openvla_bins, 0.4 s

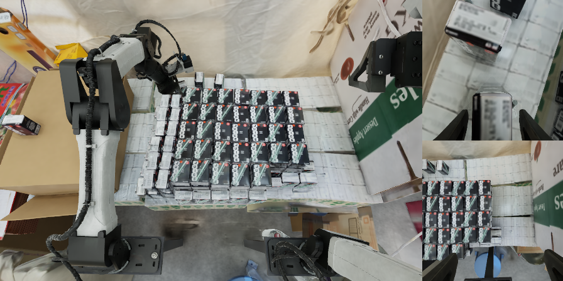R 285 -99 323, 2 -3 100, 100 2 -2, 94. L -125 -198 749, 47 24 85, 33 84 -43, 56. Camera 642, -1 -43 -90

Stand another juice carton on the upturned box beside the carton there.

128 128 128 128 128 128 255 128 128 128 129 128 128 141
